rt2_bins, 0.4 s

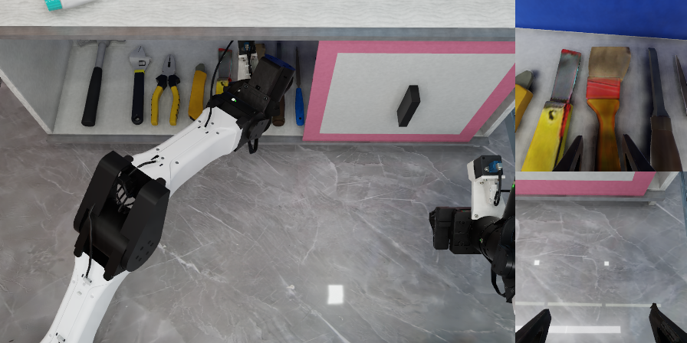R 262 -345 121, 57 0 -82, 0 -100 0, 92. L 550 14 74, 75 6 -66, 9 -100 1, 38. Camera -1 -9 879, 42 1 -91, 0 -100 -1

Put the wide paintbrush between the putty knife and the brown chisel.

0 128 128 128 128 128 128 7 93 131 134 128 128 129 153
